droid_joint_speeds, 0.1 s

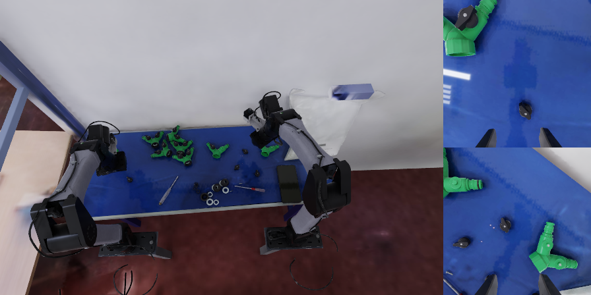R joints 14 96 79 -55 -6 -22, 358 -197 131, 26 18 -95, 60 -80 1, 39. L joints 7 81 58 -54 -1 -4, 275 357 94, 19 6 -98, 21 -98 -2, 41. Camera -100 -39 951, 46 -1 -89, -3 -100 0

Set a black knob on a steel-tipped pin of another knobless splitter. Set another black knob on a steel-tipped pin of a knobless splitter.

[0.01, 0.39, -0.22, 0.48, -0.14, -0.41, 0.58, -0.35, 0.08, -0.53, 0.49, -0.32, -1.15, 0.55]
